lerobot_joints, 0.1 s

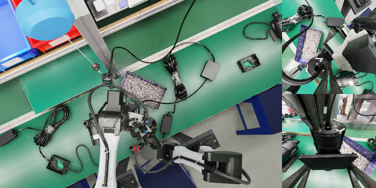R joints 60 85 21 36 52 21, 272 -17 114, 95 10 -29, 11 -99 1, 80. L joints -30 110 109 -87 19 93, 294 3 199, -12 -29 -95, -85 53 -6, 2. Camera 286 -40 1087, 9 -4 -100, -43 -90 0
{"right_j1.pos": 60.3, "right_j2.pos": 85.2, "right_j3.pos": 21.2, "right_j4.pos": 36.1, "right_j5.pos": 51.5, "right_j6.pos": 21.5, "right_grip.pos": 88, "left_j1.pos": -29.6, "left_j2.pos": 110.2, "left_j3.pos": 109.4, "left_j4.pos": -87.1, "left_j5.pos": 18.8, "left_j6.pos": 92.8, "left_grip.pos": 2}

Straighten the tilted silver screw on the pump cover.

{"right_j1.pos": 60.3, "right_j2.pos": 85.2, "right_j3.pos": 21.2, "right_j4.pos": 36.1, "right_j5.pos": 51.5, "right_j6.pos": 21.5, "right_grip.pos": 81, "left_j1.pos": -29.8, "left_j2.pos": 110.3, "left_j3.pos": 109.5, "left_j4.pos": -87.2, "left_j5.pos": 18.3, "left_j6.pos": 92.7, "left_grip.pos": 15}
